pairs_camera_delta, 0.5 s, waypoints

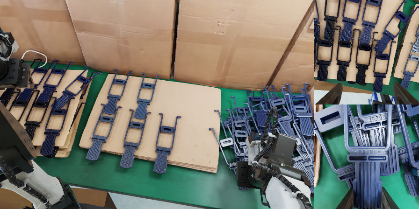R 266 206 718, 2 23 97, 100 7 -4, 37. L -387 -54 664, -1 30 95, 100 -6 3, 76. Camera 728, 0 -60 -80

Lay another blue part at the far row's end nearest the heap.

R: position x=-17 y=-8 z=-14 rotation rx=+0.2 ry=-6.2 rz=-6.5 grip=-11 | L: grip=+1
